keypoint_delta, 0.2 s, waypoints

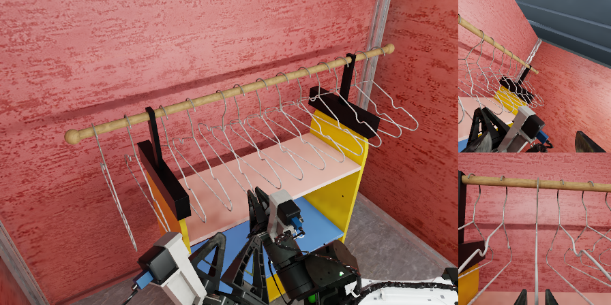R 35 444 490, -40 -48 78, 90 -4 43, 15. L -2 365 306, 39 -36 84, 68 -51 -53, 70. Camera 952, -2 57 82, 100 3 0

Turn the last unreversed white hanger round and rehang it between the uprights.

R496503500507502505498503500 L498501502503501497504499499
